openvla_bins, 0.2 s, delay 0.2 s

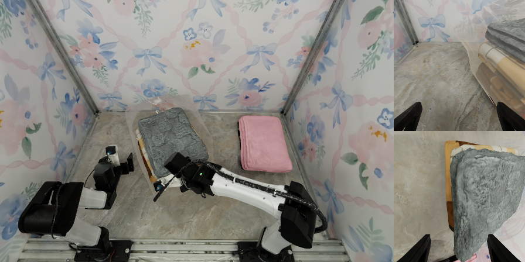R -61 161 779, -29 5 96, -32 -95 -5, 67. L -355 116 917, -7 -56 82, 100 -4 6, 91. Camera 881, 0 -63 -78

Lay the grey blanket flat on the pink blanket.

128 128 128 128 128 128 190 128 128 128 128 128 128 255
